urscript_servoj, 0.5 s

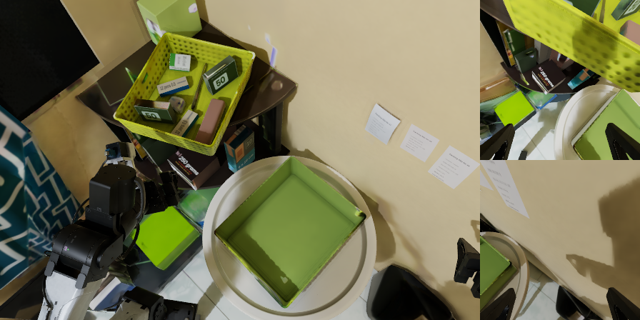R joints -43 40 64 -67 -33 -26, 193 -361 297, 83 -1 -56, -2 -100 -1, 95. L joints -12 53 70 -60 -9 -27, 255 286 296, 74 1 -67, 22 -95 23, 95. Camera 4 6 975, 42 14 -90, 14 -99 -9
servoj([-0.7448, 0.6917, 1.1205, -1.1633, -0.5808, -0.4621]) # right
rq_move(0) # right
servoj([-0.2011, 0.9273, 1.2296, -1.0521, -0.1608, -0.4654]) # left
rq_move(0) # left

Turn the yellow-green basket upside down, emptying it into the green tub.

servoj([-0.6321, 0.8456, 1.0186, -0.7359, -0.6865, -1.0680]) # left
